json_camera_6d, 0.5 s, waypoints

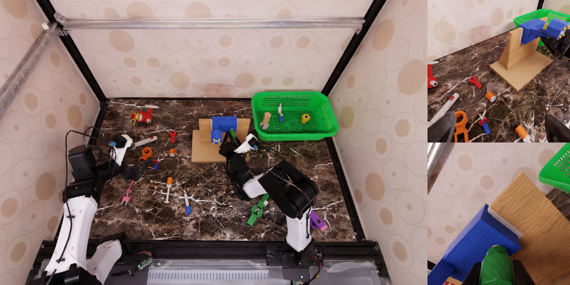R 71 -26 922, -4 -85 53, 65 38 66, 29. L -260 41 789, 62 -40 68, 75 56 -36, 90. Camera 912, 0 -53 -85
{"right": {"position": [0.071, -0.026, 0.922], "rotation": [0.760, -0.367, -0.536, 0.648, 0.379, 0.660], "gripper": 0.029}, "left": {"position": [-0.260, 0.041, 0.789], "rotation": [0.232, -0.731, -0.642, 0.749, 0.555, -0.363], "gripper": 0.090}}

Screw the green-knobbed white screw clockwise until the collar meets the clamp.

{"right": {"position": [0.072, -0.035, 0.922], "rotation": [0.897, 0.198, 0.394, -0.440, 0.479, 0.760], "gripper": 0.000}, "left": {"position": [-0.260, 0.041, 0.789], "rotation": [0.232, -0.731, -0.641, 0.748, 0.555, -0.363], "gripper": 0.089}}
